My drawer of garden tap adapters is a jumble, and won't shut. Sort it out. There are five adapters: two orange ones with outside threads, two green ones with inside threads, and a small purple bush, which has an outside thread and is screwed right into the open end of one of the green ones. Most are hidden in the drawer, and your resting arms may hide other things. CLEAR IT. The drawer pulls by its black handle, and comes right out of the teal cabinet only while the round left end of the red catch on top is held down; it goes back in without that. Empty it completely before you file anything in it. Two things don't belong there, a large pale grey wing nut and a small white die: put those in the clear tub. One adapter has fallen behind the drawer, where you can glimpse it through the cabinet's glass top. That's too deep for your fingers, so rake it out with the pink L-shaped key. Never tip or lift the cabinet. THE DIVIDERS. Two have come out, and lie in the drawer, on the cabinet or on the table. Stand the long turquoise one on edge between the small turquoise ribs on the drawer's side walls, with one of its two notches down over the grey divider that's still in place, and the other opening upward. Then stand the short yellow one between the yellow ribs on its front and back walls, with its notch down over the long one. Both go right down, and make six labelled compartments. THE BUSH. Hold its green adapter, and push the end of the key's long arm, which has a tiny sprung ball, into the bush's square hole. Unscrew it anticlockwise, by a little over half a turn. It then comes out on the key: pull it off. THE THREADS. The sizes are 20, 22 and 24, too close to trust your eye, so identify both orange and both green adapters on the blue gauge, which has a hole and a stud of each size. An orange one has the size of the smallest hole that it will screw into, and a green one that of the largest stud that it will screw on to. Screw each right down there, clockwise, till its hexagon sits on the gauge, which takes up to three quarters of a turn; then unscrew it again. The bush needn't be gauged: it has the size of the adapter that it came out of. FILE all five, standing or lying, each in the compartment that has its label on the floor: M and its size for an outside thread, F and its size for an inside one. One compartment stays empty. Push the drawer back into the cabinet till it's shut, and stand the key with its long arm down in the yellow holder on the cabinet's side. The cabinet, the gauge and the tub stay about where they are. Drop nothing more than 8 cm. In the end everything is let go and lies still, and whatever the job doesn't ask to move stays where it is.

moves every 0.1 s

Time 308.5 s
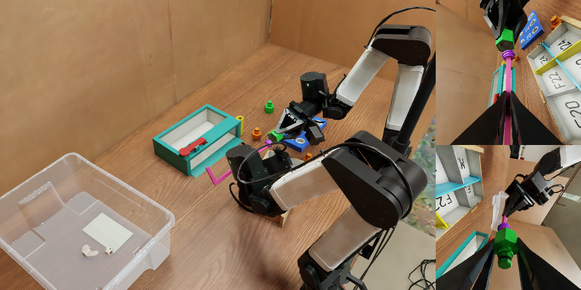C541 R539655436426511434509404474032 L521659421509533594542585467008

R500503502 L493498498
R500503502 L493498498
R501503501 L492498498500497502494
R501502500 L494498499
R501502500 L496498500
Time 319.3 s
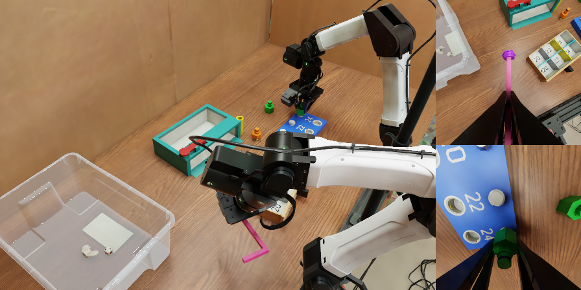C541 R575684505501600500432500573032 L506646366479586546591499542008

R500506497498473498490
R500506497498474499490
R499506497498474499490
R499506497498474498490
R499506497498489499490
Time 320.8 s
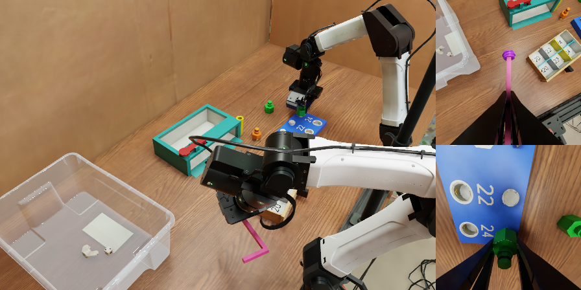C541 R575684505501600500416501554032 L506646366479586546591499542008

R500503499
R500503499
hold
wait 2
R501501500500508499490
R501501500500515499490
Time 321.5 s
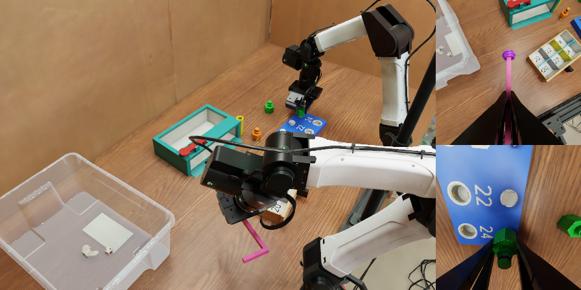C541 R575685505500600500418501557032 L506646366479586546591499542008

R501501500500537499490
R501501500500556499490
R502501500500570499490
R501500500500577499490
R502501500500565499490
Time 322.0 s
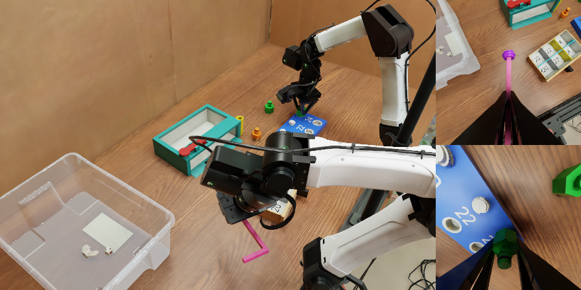C541 R575685505501600499473501596032 L506646366479586546591499542008

R501501500500551500490
R502501500500555500490
R502501500500565499490
R502501499500574499490
R502501500500579499490
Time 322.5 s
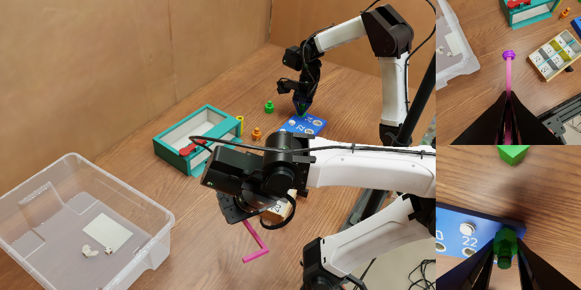C541 R576685505500600498539502592032 L506646366479586546591499542008

R502501500501566499490
R502502500501551499490
R502501500501555499490
R502501500501564499490
R502501501501565498490
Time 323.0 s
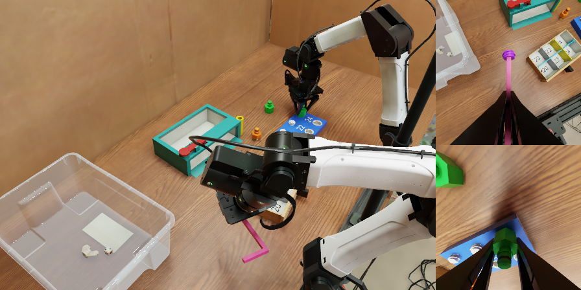C541 R576686505499600497595502532032 L506646366479586546591499542008

R502501501501560498490
R502501501502548498490
R502501501502539498490
R503501501502532498490
R503500501502529498490
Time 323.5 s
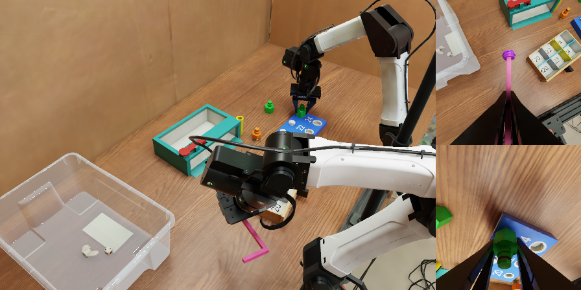C541 R576686505498600497597501476032 L506646366479586546591499542008

R503501501502528498490
R503501501502527497490
R503501501502526497490
R503500501502526497490
R503500501502526497490
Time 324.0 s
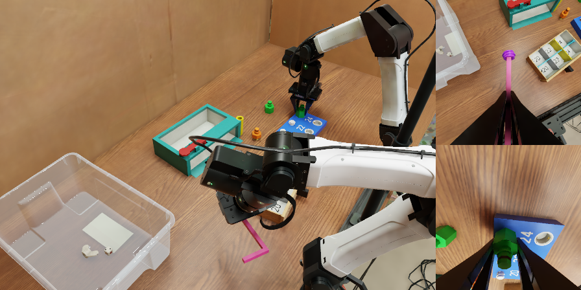C541 R576686505498600497586501449032 L506646366479586546591499542008

R504500501502526497490
R504501501502526497490
R504500501502526497490
R504500501501526497490
R504501501501526497490
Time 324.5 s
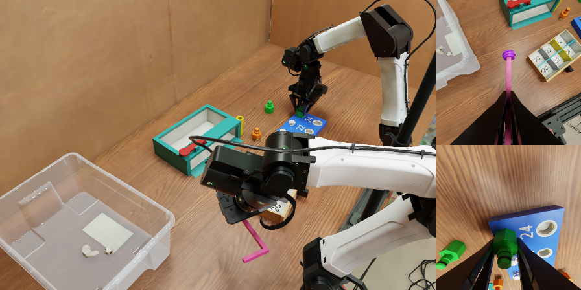C541 R575686505497600498562500422032 L506646366479586546591499542008

R503501502502526497490
R503501502502526497490
R503501502502526497490
R503501502502526497490
R503500502502523497490
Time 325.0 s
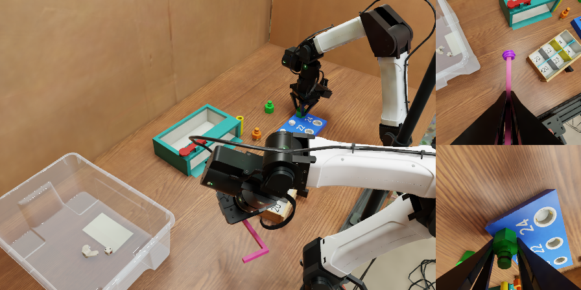C541 R575686505497600498534499406032 L506646366479586546591499542008

R504500502502519497490
R503500502502512497490
R504500501502507497490
R504500501502503497490
R504500501502501497490
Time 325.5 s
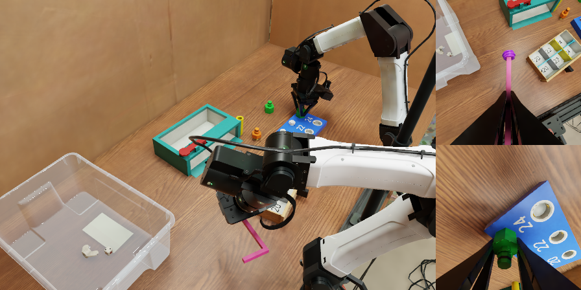C541 R575686505497600499521499402032 L506646366479586546591499542008

R504500501502500497490
R503500501502500497490
R503500501501500497490
R503500501
R503500501
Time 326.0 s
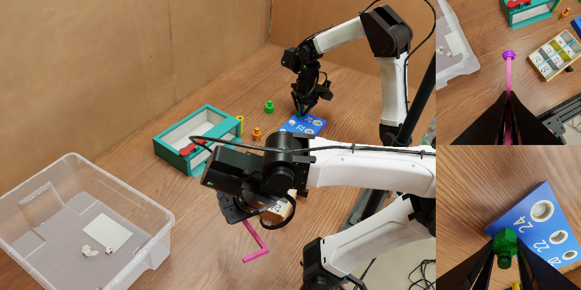C541 R575686505498600499521500402032 L506646366479586546591499542008

R503500501
R503500501
R503500501
R503500501
R503500502
R503500502
R502500501
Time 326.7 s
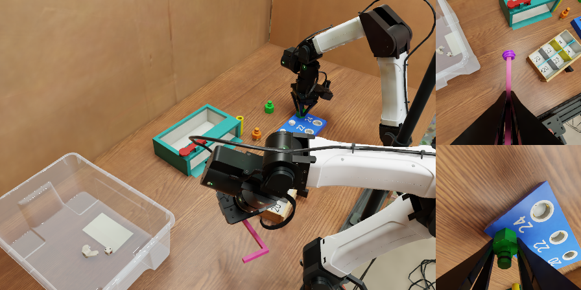C541 R575686505499600499521500402032 L506646366479586546591499542008

hold
hold
R501500500500499500514
R501500500500499500514
R501500500500500500512
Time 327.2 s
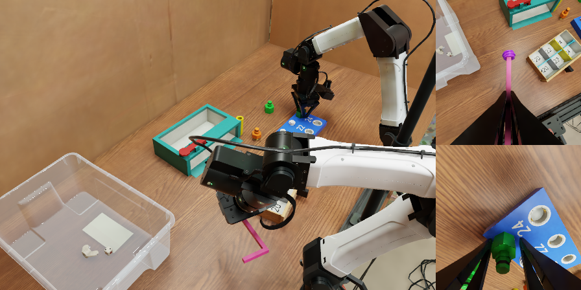C541 R577687505503600500522499402044 L506646366479586546591499542008

R495499501501500503500
R493498500500500504500
R494498499500500504500
R494498499499500504500
R495498499499500504500
R496498499500500503500
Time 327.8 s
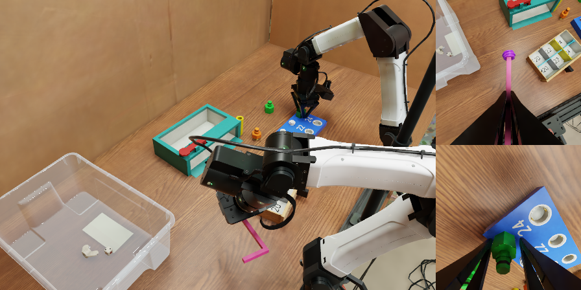C541 R577687505502600499522499402044 L506646366479586546591499542008

R497498499
R499498499
R499497500
R499497501
R499497501
R499497501
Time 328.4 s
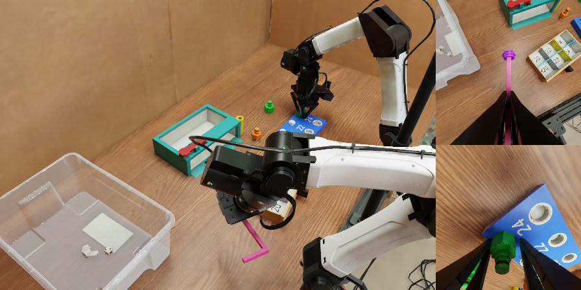C541 R576687504501600499522499402044 L506646366479586546591499542008

R500497501
hold
hold
hold
R500500500500480500500
R500500500500460500500
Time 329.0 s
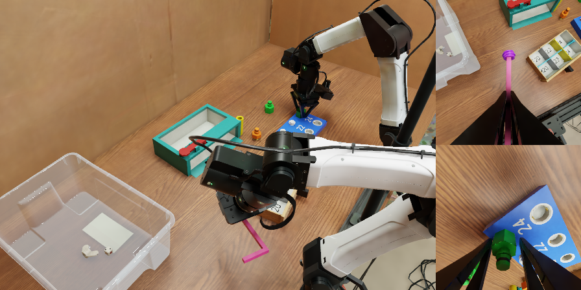C541 R576686505500600500529499404044 L506646366479586546591499542008

R500500500500443500500
R500500500500435500500
R500500500500431500500
R500500500500429500500
R500500500500428500500
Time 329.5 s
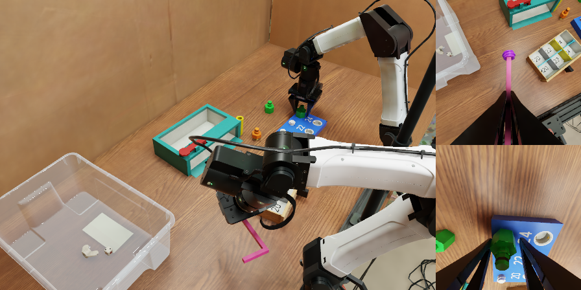C541 R576687505500600499588499452044 L506646366479586546591499542008

R500500501500428500500
R500500501500428500500
R500500501500428500500
R500500501500428500500
R501500501500428500500
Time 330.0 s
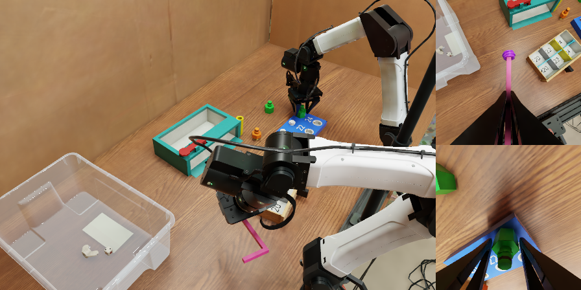C541 R576687505500600498596500528044 L506646366479586546591499542008

R501500501500448500500
R501500501500468500500
R501499502500484500500
R502500502500492500500
R502500502500496500500
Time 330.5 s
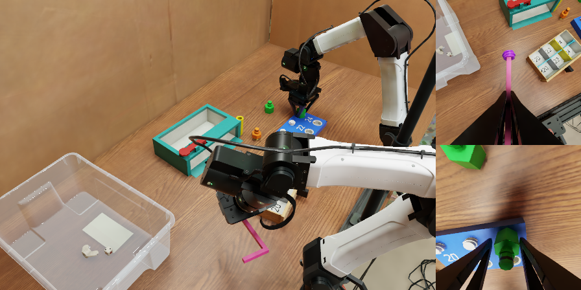C541 R575687505501600498575501567044 L506646366479586546591499542008

R501500501
hold
hold
R500499501500501500489
R500500501500501500489
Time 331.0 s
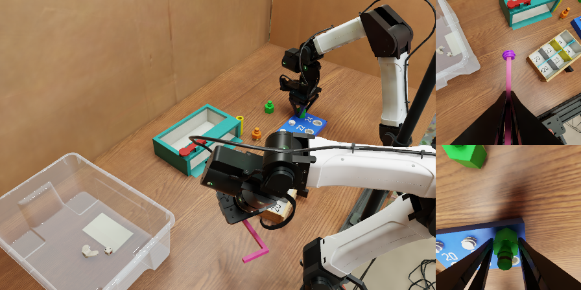C541 R576687505501600498573501568037 L506646366479586546591499542008

R500500500500501500494
hold
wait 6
R500500500500508500500
R500500500500516500500
R500500500500522500500
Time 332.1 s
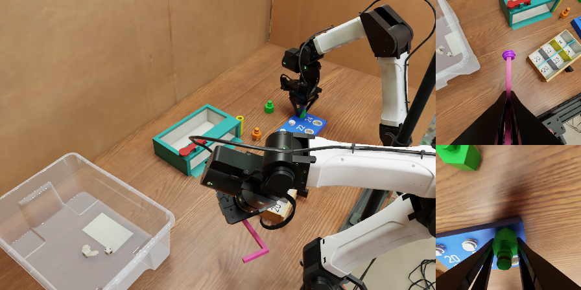C541 R576687505501600498579501562034 L506646366479586546591499542008

R500500500500525500500
R500500500500526500500
R500500500500527500500
R500500500500528500500
R500500500500528500500
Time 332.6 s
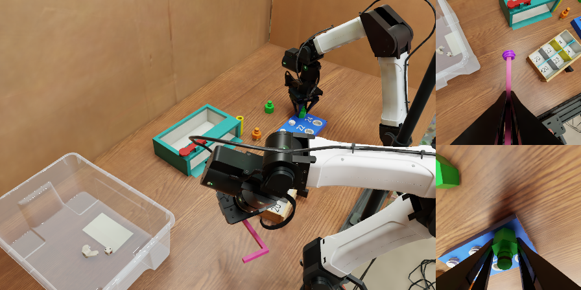C541 R576687505500600498594501533034 L506646366479586546591499542008

R500500500500528500500
R500500500500528500500
R500500501501528499500
R500500500501528499500
R501500501501528499500
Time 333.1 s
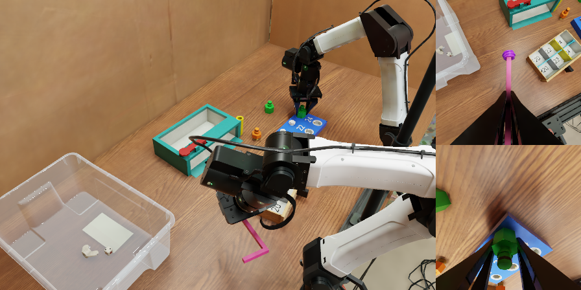C541 R576687505499600498600501503034 L506646366479586546591499542008

R501500501501528499500
R501500501501528499500
R501500500501528499500
R500500500500500500500
R500500500500500500500
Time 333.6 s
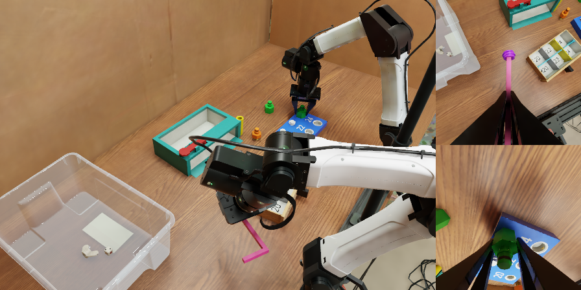C541 R576687505499600498597501477035 L506646366479586546591499542008

hold
hold
hold
R500500500500499500466
R500500500500499500466
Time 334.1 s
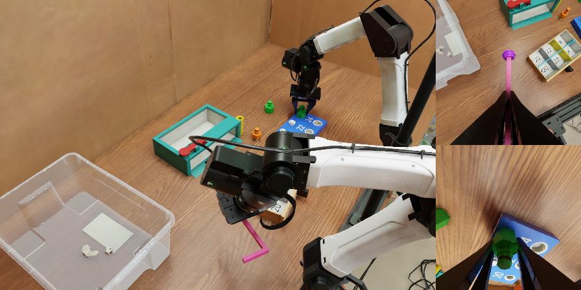C541 R576687505499600498597501477034 L506646366479586546591499542008

R500500500500499500467
R500500500500499500467
R500500500500499500467
hold
R500500500501492499490
R500500501501484499490
R500500501501462499490
R500500501501441499490
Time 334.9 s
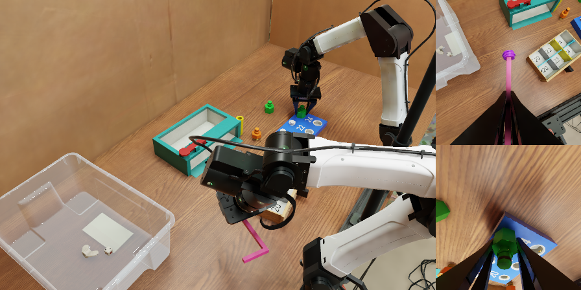C541 R576687505499600498600501496034 L506646366479586546591499542008

R501500501501427499490
R500500501501421499490
R500499501501434500490
R499499501501449500490
R499499500500445500490
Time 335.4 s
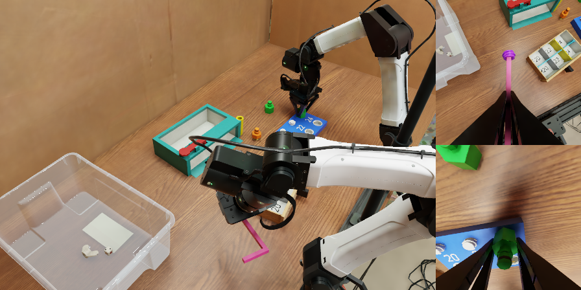C541 R576686505501600498572501569034 L506646366479586546591499542008

R499499500500435500490
R499499501500425500490
R498500501500420500490
R498499500499434501490
R498498500499449501490
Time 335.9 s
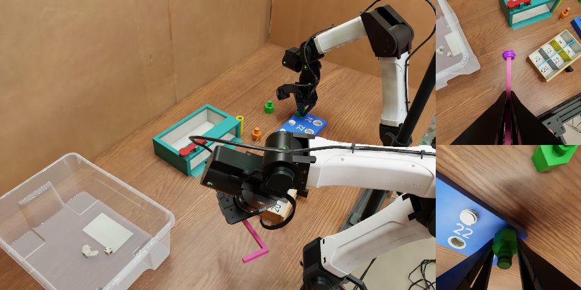C541 R576686505502600500498501600034 L506646366479586546591499542008

R497499500499445501490
R497499500499435501490
R497499500499426501490
R497500499498421500490
R497499499498436500490
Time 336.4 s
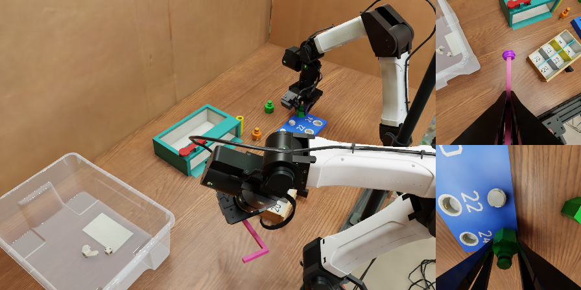C541 R576686505502600501427501568034 L506646366479586546591499542008

R497499499498453500490
R497500498498472500490
R497500498498485500490
R498501498498493500490
R498501498498496500490
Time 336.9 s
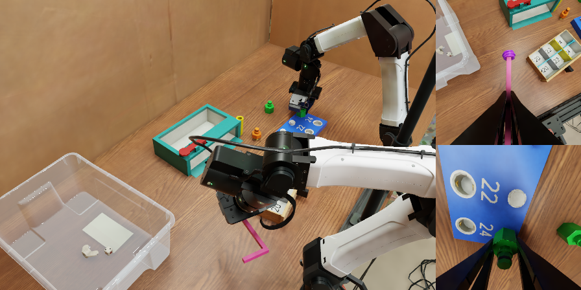C541 R576685505502600501409501542034 L506646366479586546591499542008

R498501498
R498501498
R498501498
R498502498
R498502498
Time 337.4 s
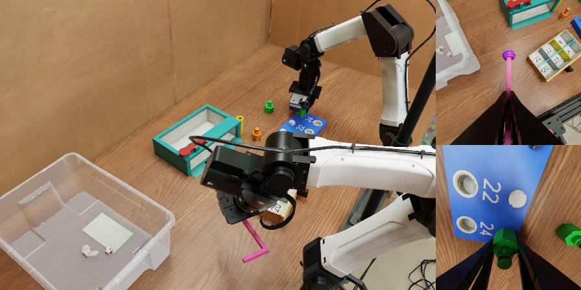C541 R576685505501600501409501541034 L506646366479586546591499542008

R499503499
R499503499
R499503499
R499503499
R499502499
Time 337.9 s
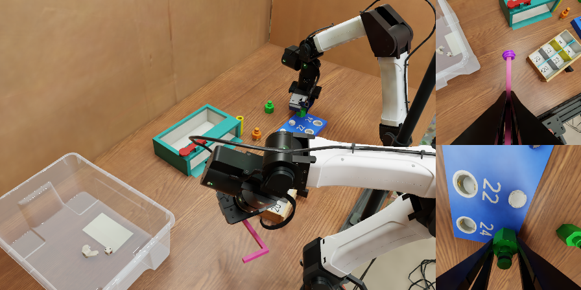C541 R575685505502600500409502541034 L506646366479586546591499542008

hold
hold
hold
R500500499500501501514
R500500499500501501512
R500500499500500501510
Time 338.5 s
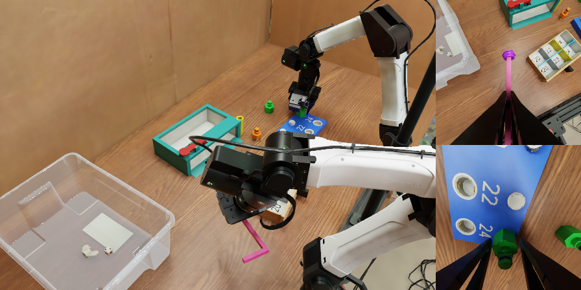C541 R575685505501600499409501541045 L506646366479586546591499542008

R501500500
R502501501
R503501500
R504501500
R503500500
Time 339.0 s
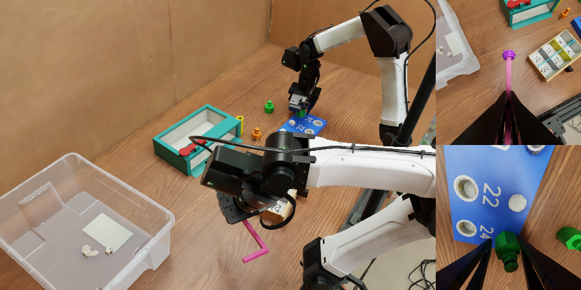C541 R575686504501600498409501541045 L506646366479586546591499542008

R502499502
R501498502
R501498502
R501499501
hold
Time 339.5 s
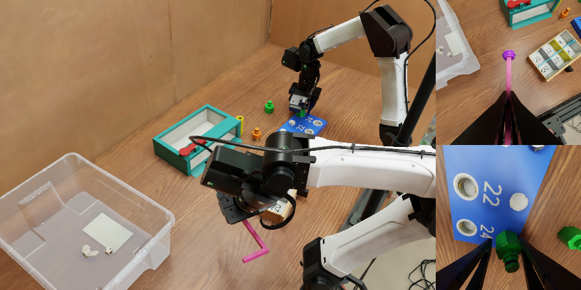C541 R575686505502600499409502541045 L506646366479586546591499542008

hold
R500498501
R500498500
hold
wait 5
R500500500500520500500
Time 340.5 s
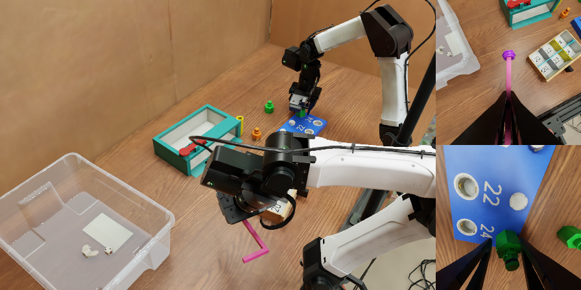C541 R575686505501600499409501541045 L506646366479586546591499542008

R500500500500540500500
R500500500499557500500
R500500500499565500500
R500501500500569500500
R499501500500571500500
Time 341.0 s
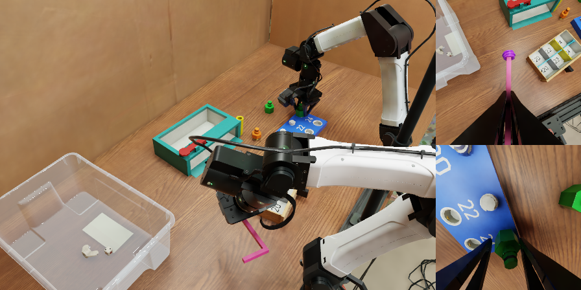C541 R575685505501600499447501585045 L506646366479586546591499542008

R500501500499572500500
R500500500499572500500
R500500500500572500500
R499500500500572500500
R500500500500573500500
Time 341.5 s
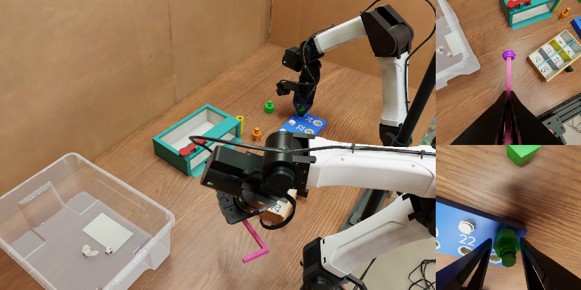C541 R576686505501600499539501592045 L506646366479586546591499542008

R500500500500573500500
R500499499500553501500
R500499499500533501500
R499499500500517500500
R498499500500508501500
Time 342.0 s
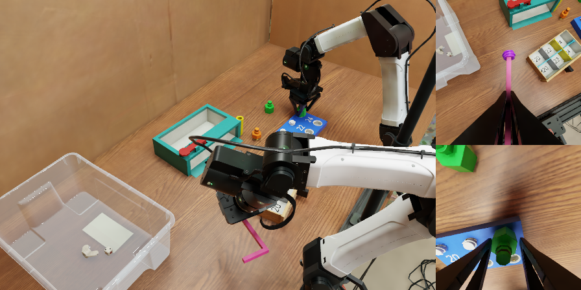C541 R576686505501600498580500560045 L506646366479586546591499542008

R498499501500504501500
hold
hold
hold
hold
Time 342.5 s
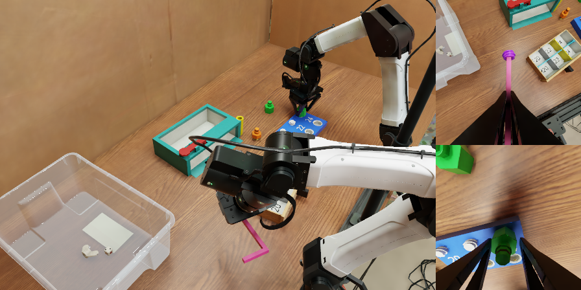C541 R576686505501600498581500558045 L506646366479586546591499542008

hold
hold
R499500501500500500460
R499500501500500500460
R500500502500500500468
R500500501500500500468
R499499501500500500468
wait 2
R499500502
R499499502
hold
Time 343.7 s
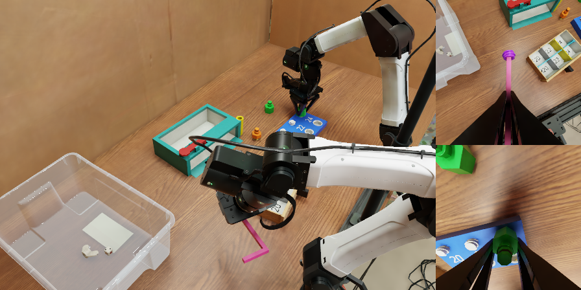C541 R576686505500600498582501558033 L506646366479586546591499542008

R499500502
hold
hold
R499500501500492500490
R499500501500485500490
R499500501500462500490
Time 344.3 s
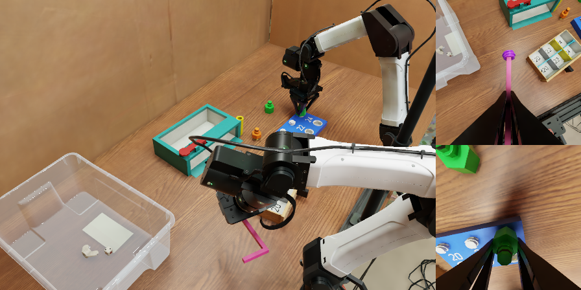C541 R576685505500600498579501561033 L506646366479586546591499542008

R500501500500443500490
R502503497500439499490
R502504496499443499490
R503503496499461499490
R503501497499476499490
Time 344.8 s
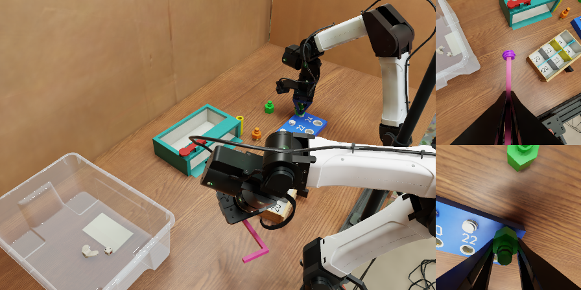C541 R575684506500600499530501596033 L506646366479586546591499542008

R503500497499487499490
R503498497499493499490
R503498497499496499490
R503499497499497499490
R503500497
